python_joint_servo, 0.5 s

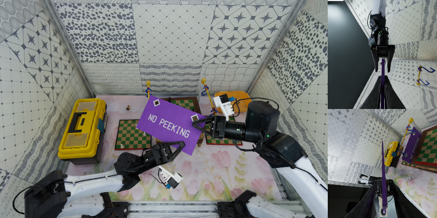R joints 30 57 75 -36 -38 49, 201 -70 421, 33 91 -24, 38 -36 -85, 37. L joints -60 68 26 70 14 102, 151 -15 375, 23 -85 47, 40 -36 -84, 5. Camera -99 49 879, 63 -1 -78, 0 -100 1
right.servo_j([0.528, 0.988, 1.302, -0.620, -0.666, 0.848])
right.gripper.move(0.037)
left.servo_j([-1.051, 1.179, 0.457, 1.226, 0.246, 1.780])
left.gripper.move(0.005)

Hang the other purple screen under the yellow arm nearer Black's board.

right.servo_j([0.523, 0.989, 1.303, -0.619, -0.677, 0.842])
right.gripper.move(0.000)
left.servo_j([-1.051, 1.178, 0.457, 1.227, 0.246, 1.776])
left.gripper.move(0.000)
